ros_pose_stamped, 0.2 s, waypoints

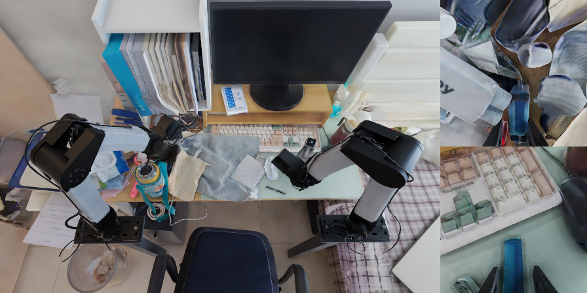R 250 -271 19, 61 -30 -73, -43 -90 1, 38. L 273 231 40, 27 -2 -96, -15 -99 -3, 27. Camera -153 28 895, 48 1 -88, 0 -100 -1
right_pose: {position: {x: 0.2502, y: -0.2711, z: 0.0192}, orientation: {x: 0.908, y: -0.200, z: 0.357, w: 0.087}}
right_gripper: {position: 0.0384}
left_pose: {position: {x: 0.2729, y: 0.2312, z: 0.0396}, orientation: {x: -0.988, y: 0.076, z: -0.136, w: 0.003}}
left_gripper: {position: 0.0272}

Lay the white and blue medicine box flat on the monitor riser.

right_pose: {position: {x: 0.2542, y: -0.2691, z: 0.0092}, orientation: {x: 0.910, y: -0.201, z: 0.355, w: 0.077}}
left_pose: {position: {x: 0.2748, y: 0.2252, z: 0.0316}, orientation: {x: -0.987, y: 0.077, z: -0.142, w: -0.010}}
left_gripper: {position: 0.0270}
